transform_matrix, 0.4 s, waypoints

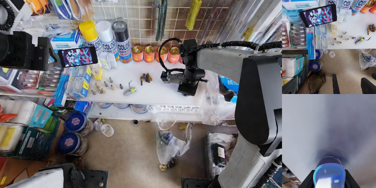R 379 -163 11, 9 -8 -99, 96 -27 11, 42. L 271 273 313, 45 1 -89, 0 -100 -1, 94. Camera 57 -7 575, 46 7 -89, 7 -100 -4
right matrix: 0.281 0.956 0.088 0.379 0.958 -0.274 -0.082 -0.163 -0.055 0.107 -0.993 0.011; gripper: 0.042
left matrix: 0.891 -0.003 0.455 0.271 -0.008 -1.000 0.009 0.273 0.455 -0.012 -0.891 0.313; gripper: 0.094

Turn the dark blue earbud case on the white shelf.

right matrix: 0.110 0.986 0.129 0.383 0.994 -0.107 -0.031 -0.152 -0.017 0.131 -0.991 0.012; gripper: 0.062
left matrix: 0.891 -0.003 0.455 0.271 -0.008 -1.000 0.009 0.273 0.455 -0.012 -0.890 0.313
